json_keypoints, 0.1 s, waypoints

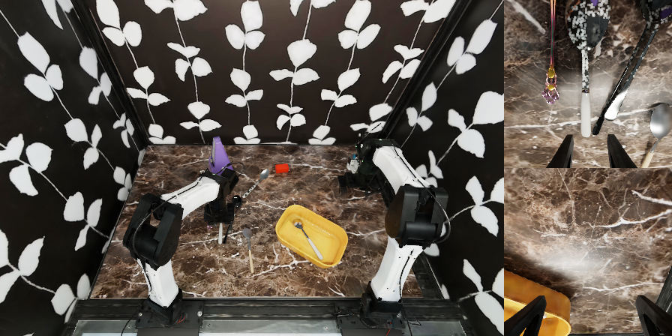R 380 -325 124, -1 0 -100, -2 -100 0, 92. L 283 171 59, -5 1 -100, 6 -100 -1, 34. Camera -117 60 877, 63 0 -77, 0 -100 1
{"right": {"points": [381.8, -324.8, 243.9, 381.0, -269.4, 123.7, 379.1, -381.2, 124.1]}, "left": {"points": [289.4, 170.1, 178.5, 284.6, 143.8, 58.4, 281.5, 197.7, 58.9]}}

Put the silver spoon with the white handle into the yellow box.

{"right": {"points": [381.0, -324.7, 243.8, 380.0, -269.4, 123.5, 378.5, -381.2, 124.1]}, "left": {"points": [287.7, 177.4, 183.5, 287.7, 150.4, 63.3, 285.0, 205.7, 63.6]}}
